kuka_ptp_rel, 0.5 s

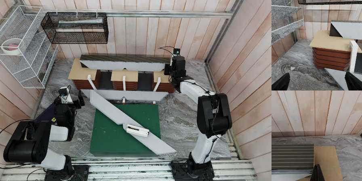R joints 11 107 73 9 12 5, 547 -248 188, 91 -6 -41, -6 -100 1, 0. L joints -1 88 14 67 -11 -2, 376 324 142, 98 16 -11, 16 -99 0, 91. Camera -123 -11 898, 56 -2 -83, -2 -100 1

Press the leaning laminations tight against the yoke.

R: PTP_REL {A1 0.68, A2 -9.31, A3 -1.95, A4 -14.81, A5 2.18, A6 2.33}
R: GRIP(15.0)
